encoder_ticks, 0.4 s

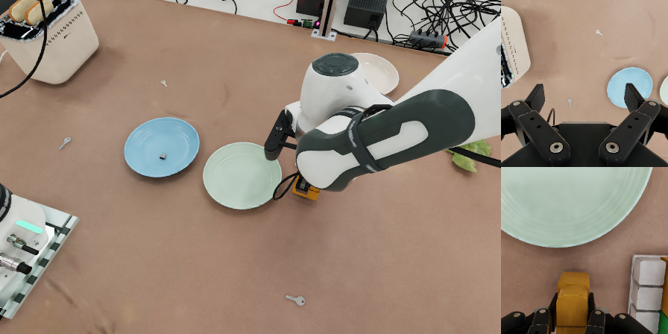R joints 53 23 1 -127 -3 148 -28, 314 -80 47, -1 -2 -100, 100 -9 -1, 32. L joints 2 -2 -3 -97 -1 96 3, 549 496 457, 0 0 -100, -9 -100 0, 88. Camera -98 -70 719, 52 17 -84, 31 -95 0
2653,2310,2063,608,2015,3736,1726,32,2067,2026,2009,944,2040,3135,2078,88

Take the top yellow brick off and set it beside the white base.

2652,2339,2064,609,2015,3778,1727,0,2067,2026,2009,944,2040,3135,2078,88
